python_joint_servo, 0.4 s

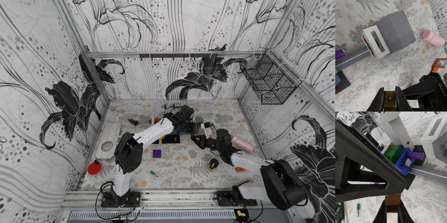R joints 20 76 25 27 -34 25, 295 -99 137, 51 79 -34, 53 -61 -59, 17. L joints -46 114 99 -41 15 -28, 329 -92 165, 22 -55 -80, -44 -79 43, 15. Camera -129 58 895, 64 0 -77, -1 -100 -1
right.servo_j([0.347, 1.330, 0.428, 0.465, -0.600, 0.437])
right.gripper.move(0.017)
left.servo_j([-0.803, 1.986, 1.733, -0.723, 0.257, -0.497])
left.gripper.move(0.015)

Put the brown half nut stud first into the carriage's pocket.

right.servo_j([0.353, 1.332, 0.428, 0.469, -0.597, 0.440])
right.gripper.move(0.000)
left.servo_j([-0.808, 1.993, 1.720, -0.725, 0.266, -0.511])
left.gripper.move(0.000)
